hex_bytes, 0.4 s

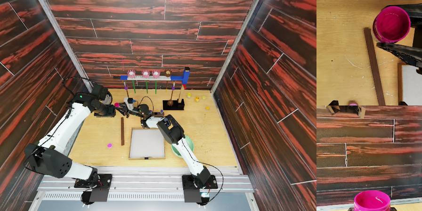R -255 662 521, -95 -27 13, 14 0 99, 31. L -281 637 443, 7 92 38, 100 -6 -3, 55. Camera 859, 2 78 63, 100 -2 0

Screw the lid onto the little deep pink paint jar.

800800800800800800FFF6AF7B089D85E745699618
